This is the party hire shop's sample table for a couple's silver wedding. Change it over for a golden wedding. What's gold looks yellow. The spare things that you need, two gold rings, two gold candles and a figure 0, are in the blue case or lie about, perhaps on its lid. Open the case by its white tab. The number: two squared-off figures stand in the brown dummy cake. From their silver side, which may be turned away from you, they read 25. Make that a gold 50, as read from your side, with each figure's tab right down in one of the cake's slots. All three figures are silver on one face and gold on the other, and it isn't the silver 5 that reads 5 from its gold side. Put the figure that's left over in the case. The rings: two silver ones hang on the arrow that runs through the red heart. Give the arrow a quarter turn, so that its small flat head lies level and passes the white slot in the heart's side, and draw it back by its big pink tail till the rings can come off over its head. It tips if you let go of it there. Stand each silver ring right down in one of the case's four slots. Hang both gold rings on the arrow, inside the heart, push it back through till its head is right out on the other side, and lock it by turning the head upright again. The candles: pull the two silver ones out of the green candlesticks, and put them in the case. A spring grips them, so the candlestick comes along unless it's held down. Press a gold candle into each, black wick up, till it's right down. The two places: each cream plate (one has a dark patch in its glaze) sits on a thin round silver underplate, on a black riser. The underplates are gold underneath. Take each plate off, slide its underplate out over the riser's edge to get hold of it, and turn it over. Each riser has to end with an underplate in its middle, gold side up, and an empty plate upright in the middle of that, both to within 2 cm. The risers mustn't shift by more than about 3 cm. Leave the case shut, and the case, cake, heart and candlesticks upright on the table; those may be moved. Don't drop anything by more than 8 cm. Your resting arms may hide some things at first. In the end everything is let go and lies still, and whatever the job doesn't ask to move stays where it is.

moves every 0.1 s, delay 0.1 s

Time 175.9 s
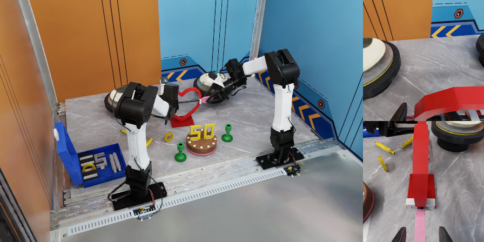C537 R528702555415551485482498598015 L478694550485535593599500516033

R500500499499500500486 L500501500500500500490
R500500499500500500492
R501500500500500500492
R501500500500500500492
R500500499
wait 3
R499497505507501502492
R498494510514501504492
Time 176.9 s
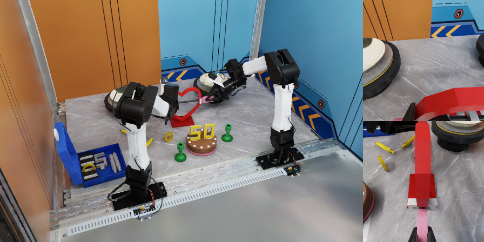C537 R528702556415551485481498598010 L478694551485535593599500516022

R498493510521501505492
R500492509526502506492
R500491509530503506492
R500490509531503507492
R500489509531503507492
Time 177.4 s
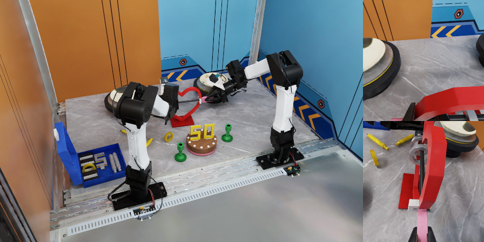C537 R527703556412548498482471594010 L478694551485535593599500516022

R500488509532503507492
R500487509532503507492
R500486509532503507492
R500485508532503508492
R501484508533503508492
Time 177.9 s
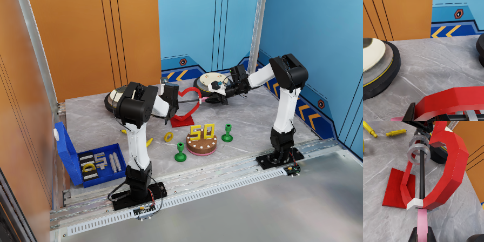C537 R527703557410542512485444581010 L478694551485535593599500516022

R501483507533503508492
R501482507533503509492
R501481506534503509492
R501480505534503509492
R501479505534502509492
